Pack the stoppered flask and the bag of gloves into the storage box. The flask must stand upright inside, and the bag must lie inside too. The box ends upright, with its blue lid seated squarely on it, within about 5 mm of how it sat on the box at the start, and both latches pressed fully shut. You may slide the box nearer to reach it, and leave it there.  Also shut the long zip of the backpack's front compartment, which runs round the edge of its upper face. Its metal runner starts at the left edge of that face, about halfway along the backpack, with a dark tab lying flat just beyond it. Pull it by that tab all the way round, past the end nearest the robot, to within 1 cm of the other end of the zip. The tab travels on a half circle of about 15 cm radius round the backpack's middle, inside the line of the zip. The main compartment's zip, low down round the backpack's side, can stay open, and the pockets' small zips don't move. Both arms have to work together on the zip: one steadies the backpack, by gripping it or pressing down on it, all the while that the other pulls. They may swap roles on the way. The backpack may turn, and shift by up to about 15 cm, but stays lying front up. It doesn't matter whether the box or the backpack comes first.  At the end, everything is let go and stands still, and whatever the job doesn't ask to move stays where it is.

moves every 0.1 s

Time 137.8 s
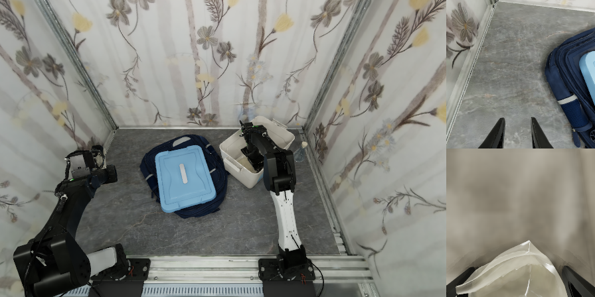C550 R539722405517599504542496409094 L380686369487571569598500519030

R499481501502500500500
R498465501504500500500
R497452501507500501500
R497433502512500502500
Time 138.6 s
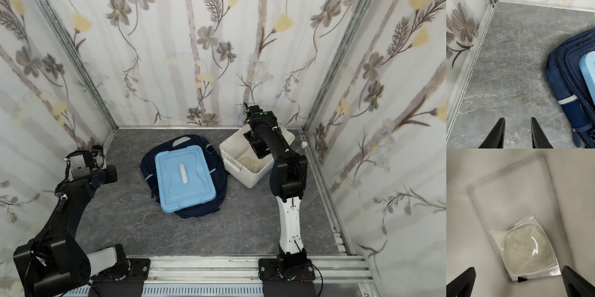C550 R538690405513597523541516410094 L380686369487571569598500519030

R496422497522501503500
R503428497522497501500
R510431498522493499500
R522452501517486495494
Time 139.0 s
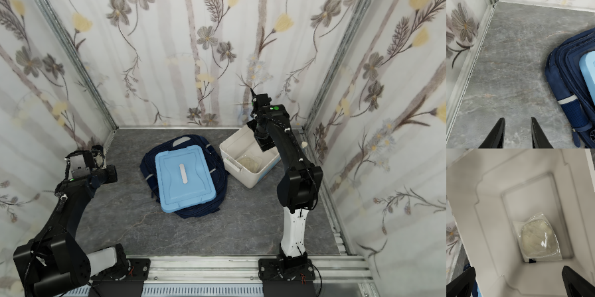C550 R539668401509591541544534417093 L380686369487571569598500519030

R531471506513481491494
R538489510509477489492
R536496512508474488495
R531494513508472488493
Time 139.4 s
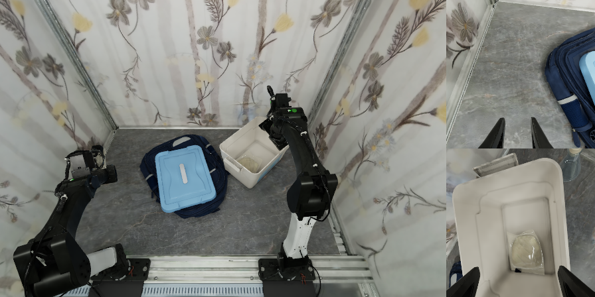C550 R553666400509588546561531427084 L380686369487571569598500519030

R529489513510470488495
R529486513511470489493
R529487512511470488495
R529487512510470488493
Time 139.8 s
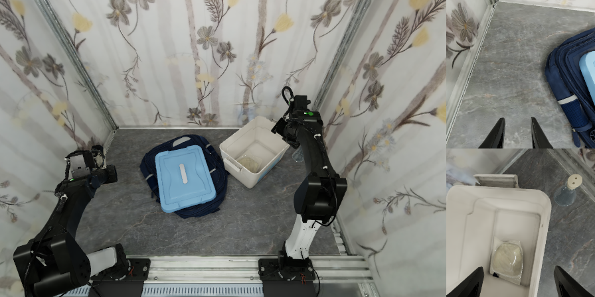C550 R565666401506587550580526445076 L380686369487571569598500519030

R528488512510469488495
R528489512510469488493
R529490512510469487495
R529492512510469487493
